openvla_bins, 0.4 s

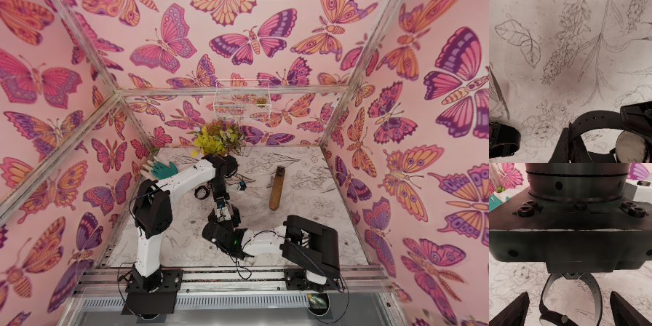R -94 206 720, -22 -44 87, 97 -19 14, 81. L -103 179 757, 4 74 67, 27 64 -72, 7. Camera 798, -1 -64 -77

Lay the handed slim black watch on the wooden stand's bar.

128 128 129 128 128 128 220 128 128 128 128 128 128 0
